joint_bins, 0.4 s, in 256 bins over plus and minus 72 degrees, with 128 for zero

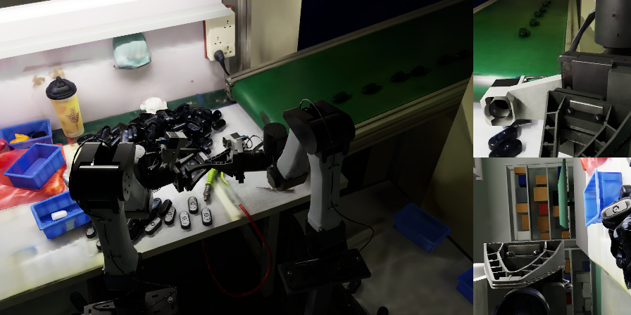R joints 12 101 25 73 -67 91, 288 -10 147, 19 98 -2, -6 -1 -100, 1. L joints -14 92 21 70 60 0, 282 11 167, 28 -96 -1, -96 -28 1, 64. Camera -576 127 935, 73 -18 -66, -24 -97 0

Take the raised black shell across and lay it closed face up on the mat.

128 129 128 130 128 129 0 128 128 128 128 127 128 139
